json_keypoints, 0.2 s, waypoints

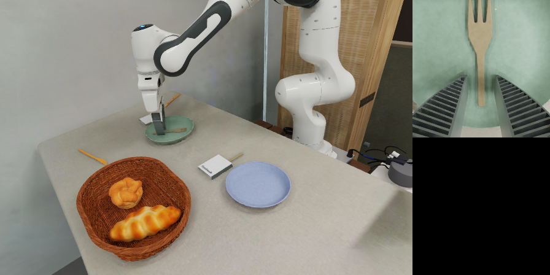R 414 -373 19, 5 -3 -100, 59 81 0, 35. Camera 745 412 514, -47 -69 -56, -78 62 -11
{"arm": {"points": [408.4, -369.1, 139.2, 397.9, -395.4, 19.4, 430.3, -350.8, 19.5]}}

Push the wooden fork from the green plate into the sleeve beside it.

{"arm": {"points": [408.3, -368.3, 137.1, 397.1, -395.2, 17.4, 429.8, -350.0, 17.2]}}
